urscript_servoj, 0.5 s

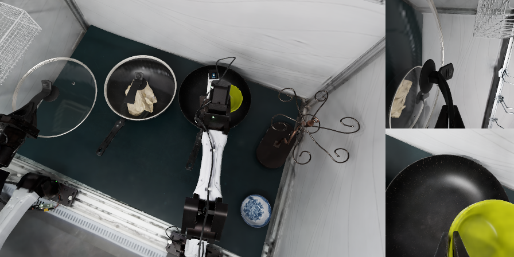R joints 12 115 100 -31 -3 -11, 538 -179 194, 67 19 -72, 38 -92 10, 7. L joints 7 23 32 -17 -3 -93, 247 346 293, 97 18 -16, 15 7 99, 5. Camera 174 -233 939, 28 11 -95, 36 -93 0
servoj([0.2020, 2.0155, 1.7526, -0.5434, -0.0569, -0.1877]) # right
rq_move(236) # right
servoj([0.1228, 0.4087, 0.5519, -0.2910, -0.0462, -1.6228]) # left
rq_move(241) # left

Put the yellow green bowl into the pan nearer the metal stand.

servoj([0.2473, 2.2681, 1.9697, -0.5217, -0.1327, -0.2613]) # right
rq_move(255) # right
servoj([0.1220, 0.4064, 0.5520, -0.2473, -0.0473, -1.6194]) # left
rq_move(255) # left
